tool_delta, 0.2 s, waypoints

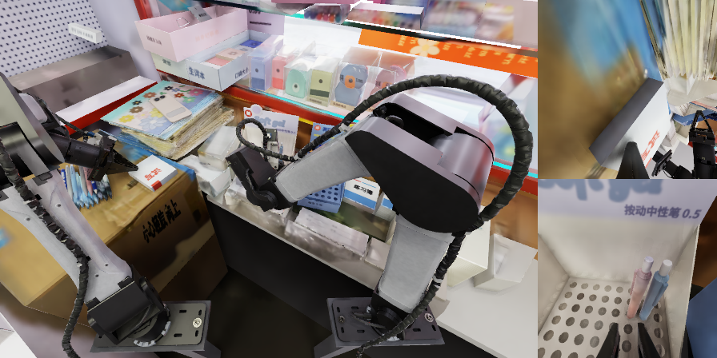R 14 451 460, 15 43 89, 99 -2 -16, 18. L -366 447 440, 63 71 32, 62 -71 35, 0. Camera 605, 1 74 67, 100 -1 0

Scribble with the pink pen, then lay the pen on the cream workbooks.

R499501507499500500499 L498483506506496499500
